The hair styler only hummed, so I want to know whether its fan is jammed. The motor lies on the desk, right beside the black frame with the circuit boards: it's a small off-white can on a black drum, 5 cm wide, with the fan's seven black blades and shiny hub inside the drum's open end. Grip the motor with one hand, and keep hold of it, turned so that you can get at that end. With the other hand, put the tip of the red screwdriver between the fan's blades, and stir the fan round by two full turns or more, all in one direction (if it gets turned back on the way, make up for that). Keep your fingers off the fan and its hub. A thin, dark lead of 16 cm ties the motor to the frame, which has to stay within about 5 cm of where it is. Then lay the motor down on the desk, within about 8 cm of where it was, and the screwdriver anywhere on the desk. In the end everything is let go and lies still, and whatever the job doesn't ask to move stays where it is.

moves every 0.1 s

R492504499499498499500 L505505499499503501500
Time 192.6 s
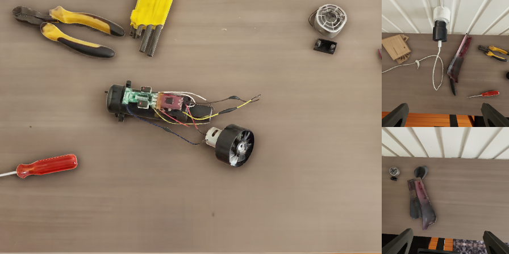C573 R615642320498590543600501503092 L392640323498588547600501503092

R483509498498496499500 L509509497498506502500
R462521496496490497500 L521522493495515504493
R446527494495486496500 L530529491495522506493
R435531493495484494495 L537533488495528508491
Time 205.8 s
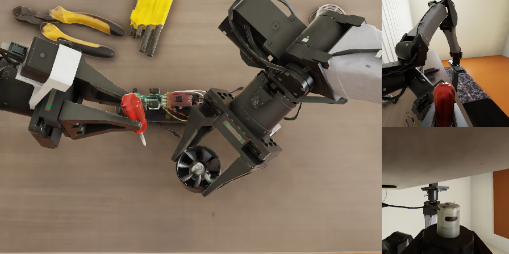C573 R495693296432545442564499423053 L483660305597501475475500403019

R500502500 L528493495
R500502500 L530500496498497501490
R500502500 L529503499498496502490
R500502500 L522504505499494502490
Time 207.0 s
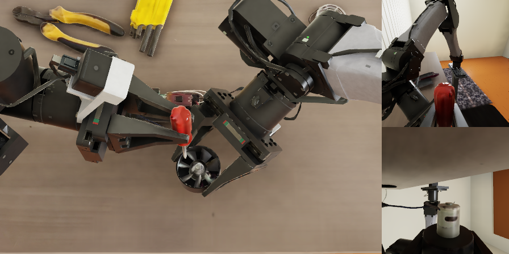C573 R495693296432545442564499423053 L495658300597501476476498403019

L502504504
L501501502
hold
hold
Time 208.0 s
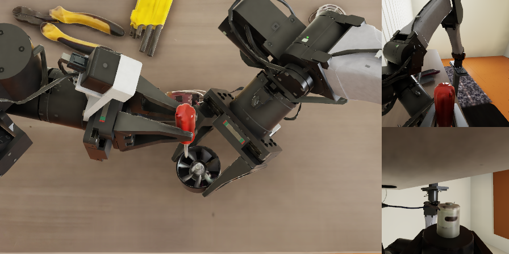C573 R495694296432545442564499423053 L496661302597503477477496403019

L499512499502500498490
L498510497502500497490
L497505496503500497490
L497502496502500498490
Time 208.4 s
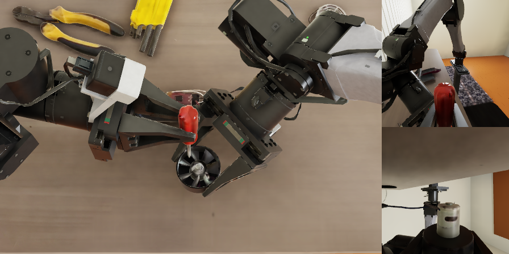C573 R495694296432545442564499423053 L497664303597503477477497403019

L497500496
L497501495
L497501495
L496501495
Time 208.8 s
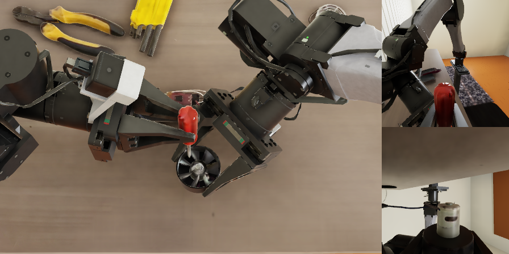C573 R495694296432545442564499423053 L497664303597502478478497403019

L497500496
L498499497
L499498498
L499498499
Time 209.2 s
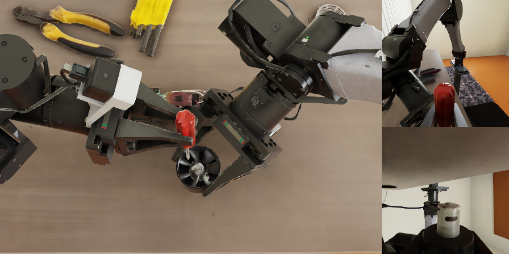C573 R495694296432545442564499423053 L496665302597502478478499403019

hold
hold
hold
L505498506500494500490
L510498513500488499490
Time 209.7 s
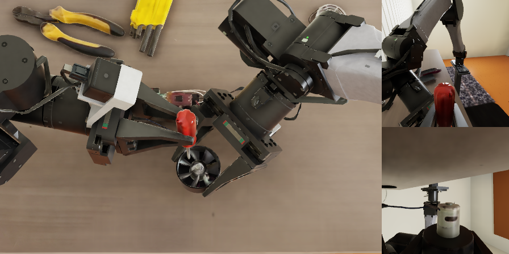C573 R495694296432545442564499423053 L497665302598502480480499402019

L518498509500486499490
L522497504500486499490
L520498495499492499490
L516498489500498499490
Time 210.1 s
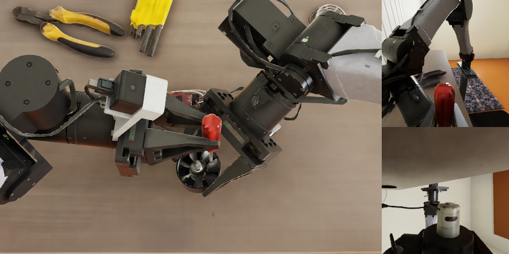C573 R495694296432545442564499423053 L503665301599501487487499401019

L505499485500505500490
L497499481500512500490
L487500482500517500490
L479500481500521501490
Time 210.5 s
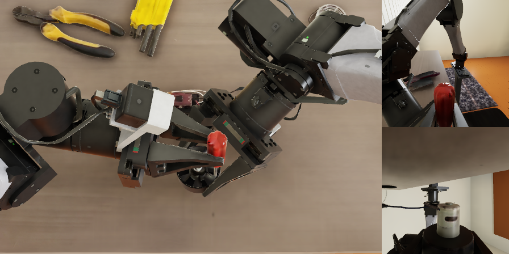C573 R495694296432545442564499423053 L503665296598502479479499402019

L474500489500519501490
L471500497500515501490
L476500505500508501490
L480499513500502500490
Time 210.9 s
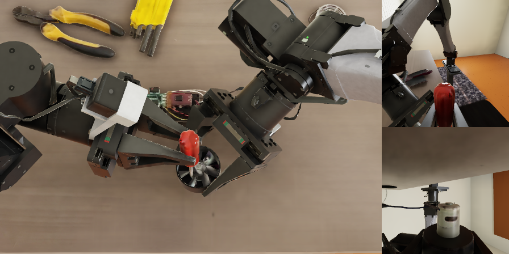C573 R495694296432545443564499423053 L497665296595502469469499405019

L491499518500494500490
L500498521500489500490
L511498519499485500490
L518498519499481499490
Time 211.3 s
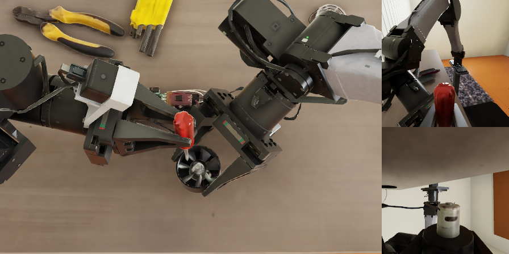C573 R495694296432545443564499423053 L496665302598502479479499402019

L523498510499483499490
L525498503499486499490
L519498495500493499490
L513499489500499500490
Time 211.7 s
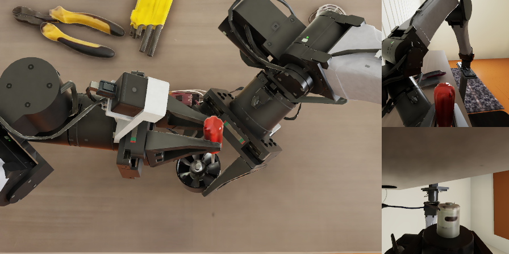C573 R495694296432545443564499423053 L504665300599501487487499401019

L502499485500507500490
L494500481500514501490
L485500482500518501490
L477501482500521501490
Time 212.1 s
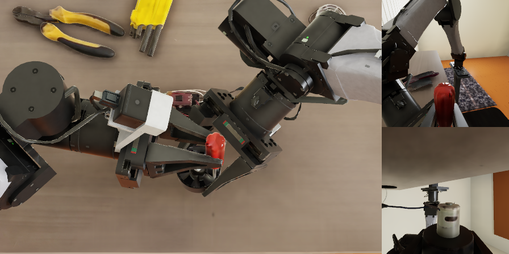C573 R495694296432545443564499423053 L503665296597501478478499403019

L473500493500517501490
L471500500500514501490
L477500508500506501490
L483499515500499500490
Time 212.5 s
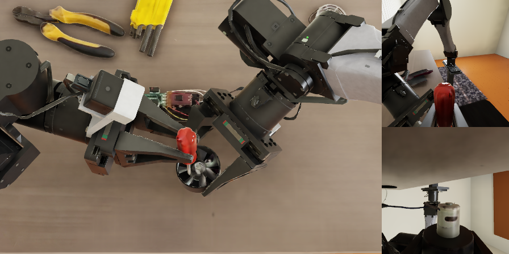C573 R495694296432545443564499423053 L496665297595502470470499405019

L495499519500492500490
L504498521500488500490
L514498518500484499490
L521498517500481499490
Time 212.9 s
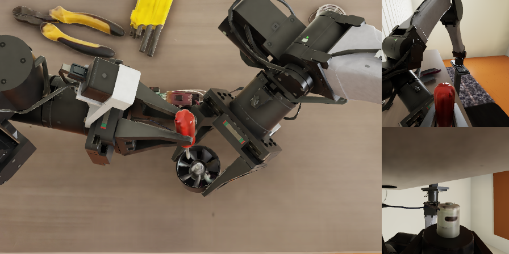C573 R495694296432545443564499423053 L497665302598501480480499402019

L524498507500485499490
L524498500500488499490
L516498493500495500490
L510499487500502500490
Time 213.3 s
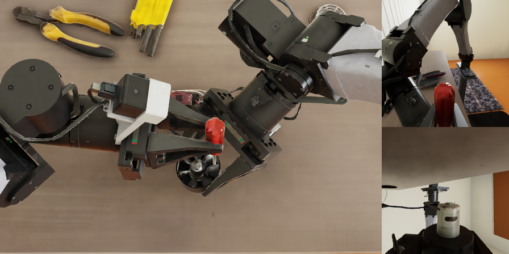C573 R495694296432545443564499423053 L504665299599501487487499401019

L499500484500510500490
L491500481500515501490
L482500482500519501490
L475501485500521501490
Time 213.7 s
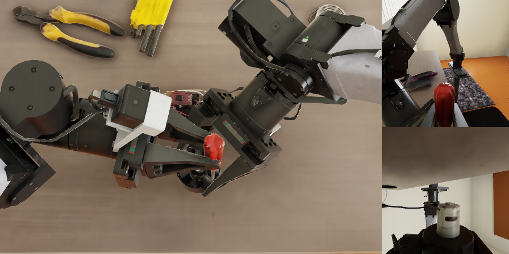C573 R495694296432545443564499423053 L503665295598501478478499402019

L472501496500516501490
L473500502500512501490
L481500510500504501490
L487499517500497500490
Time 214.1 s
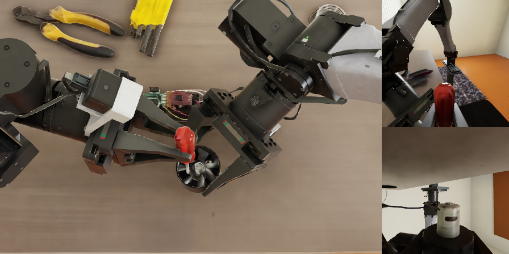C573 R495694296432545443564499423053 L496665297595502469469498405019

L500499518500491500490
L509498518500487500490
L510498514500489500490
L507498511500492500490
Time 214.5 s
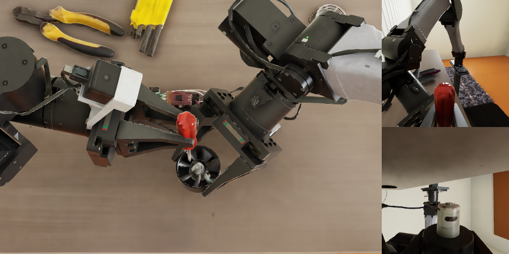C573 R495694296432545443564499423053 L497665302598502478478499402019

L503499507500495500490
L501499506500497500490
L501499504
L501499503
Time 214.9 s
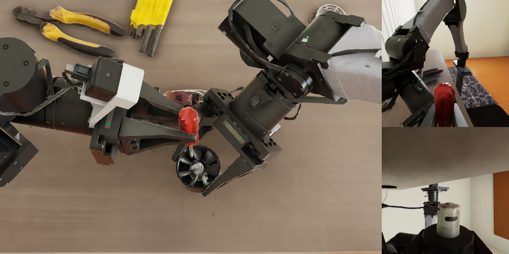C573 R495694296432545443564499423053 L497665303598501481481499402019

L501499502
L501499502
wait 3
L500496501
L500493501
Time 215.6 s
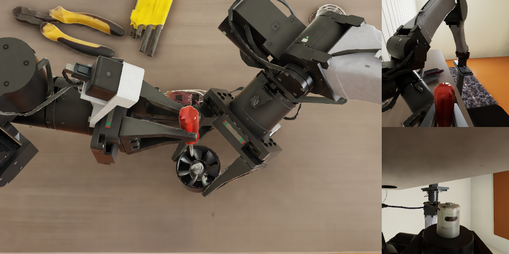C573 R495694296432545443564499423053 L497665303598502482482498402019

L500484501
L500474500
L496469501501498499490
L491471502500496500490
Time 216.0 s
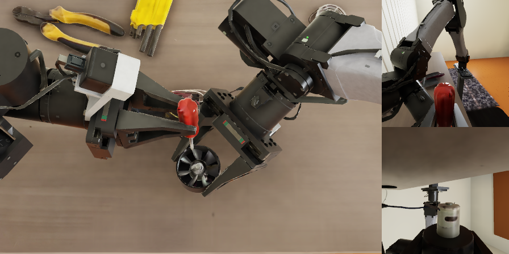C573 R495694296432545443564499423053 L497657303598501482482500402019

R499500499502500497490 L472481507499488501490
R499501499504499495490 L456489513498481502490
R498503498508498490490 L439500517497474504490
R498504498513498486490 L433510518496472506490
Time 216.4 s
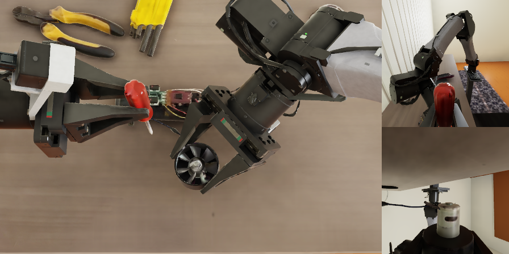C573 R494693297433549444564500423053 L482649305600499501501502400019

R498509493519496479490 L443518515495476513490
R500514491523495473490 L454525513493481520490
R503517492527494469490 L472535508490488530490
R507521495529493466490 L482541505487493537490
